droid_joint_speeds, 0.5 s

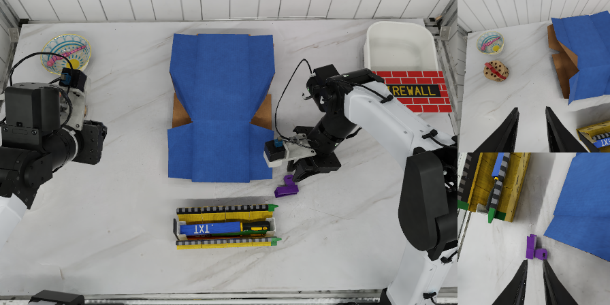R joints 17 114 84 -72 -28 -91, 289 -135 68, -30 40 -87, 94 30 -19, 25. L joints -7 68 61 -43 2 2, 324 256 199, 62 -11 -77, -18 -98 0, 41. Camera -7 6 846, 40 0 -91, -1 -100 0

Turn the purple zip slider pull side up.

[0.01, -0.01, -0.06, 0.07, -0.01, 0.04, 0.56, 0.00, 0.00, 0.00, 0.00, 0.00, 0.00, 0.55]
